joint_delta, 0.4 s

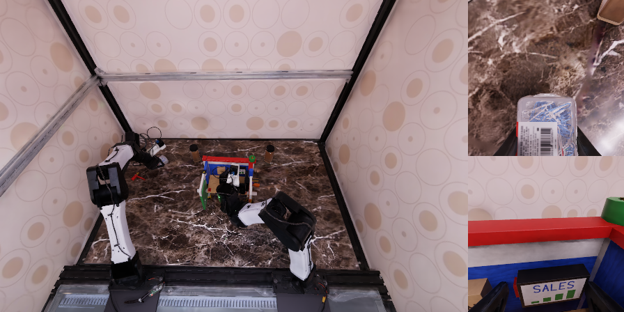R joints 50 109 49 49 59 9, 393 -67 159, 98 -19 -10, -19 -98 0, 78. L joints 12 136 111 -45 26 50, 534 351 48, 40 -36 -85, -66 -75 0, 49. Camera -121 -72 885, 64 2 -77, 2 -100 -1

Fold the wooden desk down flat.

R498502501510499496501 L500500500500500500456
